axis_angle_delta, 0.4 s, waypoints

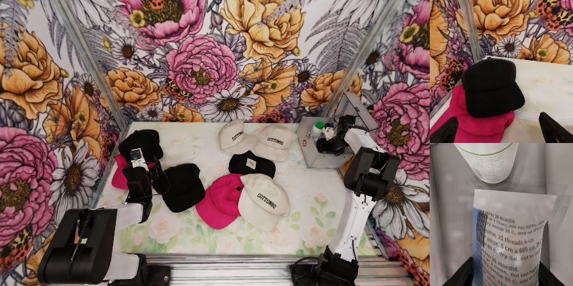R 521 -496 43, 36 -4 -93, -12 -99 0, 62. L 387 350 147, 93 29 -22, 30 -95 -2, 93. Camera -61 58 795, 64 -1 -76, -1 -100 0

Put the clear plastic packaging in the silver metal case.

right position: 0.7 0.4 -1.3; rotation: 0.21 -0.75 0.62 1.0; gripper: 5.8
left position: 0.0 0.0 0.0
